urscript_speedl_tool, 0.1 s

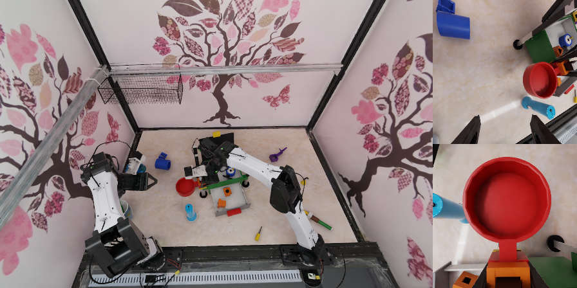R -72 757 406, -48 87 -13, -25 1 97, 37. L -285 683 369, 45 79 41, 89 -40 -22, 54. Camera 888, -1 77 64, 100 1 0

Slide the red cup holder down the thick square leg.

speedl(in_tool([-0.018, -0.001, 0.030, 0.01, 0.02, 0.00]), a=5) # right
rq_move(255) # right
speedl(in_tool([0.000, 0.000, 0.000, 0.00, 0.00, 0.00]), a=5) # left
rq_move(108) # left
